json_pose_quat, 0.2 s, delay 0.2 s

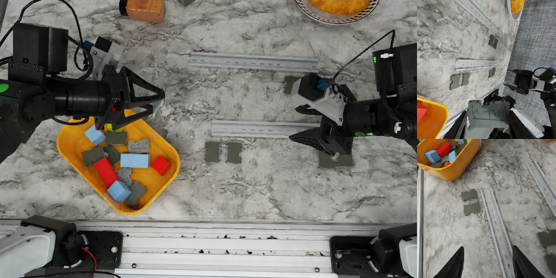R 225 -135 122, 16 74 -66, 96 -29 -8, 53. L 246 125 175, 20 -81 -55, 19 -52 83, 46. Camera 7 -6 712, 30 6 -95, 2 -100 -5
{"right": {"position": [0.225, -0.135, 0.122], "rotation": [0.276, -0.740, -0.530, -0.309], "gripper": 0.053}, "left": {"position": [0.246, 0.125, 0.175], "rotation": [0.471, 0.871, 0.130, 0.042], "gripper": 0.046}}

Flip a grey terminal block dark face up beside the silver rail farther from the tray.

{"right": {"position": [0.250, -0.091, 0.175], "rotation": [0.410, -0.663, -0.443, -0.442]}, "left": {"position": [0.272, 0.062, 0.211], "rotation": [0.643, 0.751, 0.146, -0.005], "gripper": 0.036}}
